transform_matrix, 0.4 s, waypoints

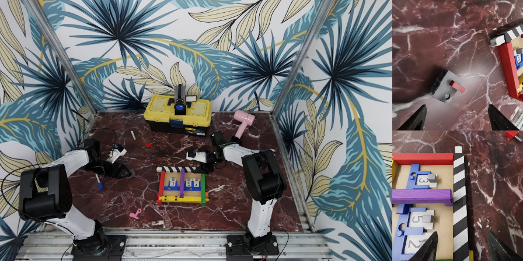R 331 -74 57, 2 70 -71, 100 -1 2, 58. L 290 265 59, 14 -54 -83, -37 -81 46, 74. Camera -109 -63 898, 62 -1 -79, 0 -100 2
right matrix: -0.005 1.000 0.020 0.331 0.710 -0.010 0.704 -0.074 0.704 0.018 -0.710 0.057; gripper: 0.058
left matrix: 0.921 -0.365 0.139 0.290 -0.239 -0.808 -0.539 0.265 0.309 0.463 -0.831 0.059; gripper: 0.074

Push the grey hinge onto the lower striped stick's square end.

right matrix: 0.001 1.000 0.013 0.330 0.713 -0.010 0.701 -0.074 0.701 0.008 -0.713 0.056; gripper: 0.059
left matrix: 0.996 -0.024 0.084 0.291 0.001 -0.956 -0.292 0.263 0.087 0.291 -0.953 0.069; gripper: 0.075
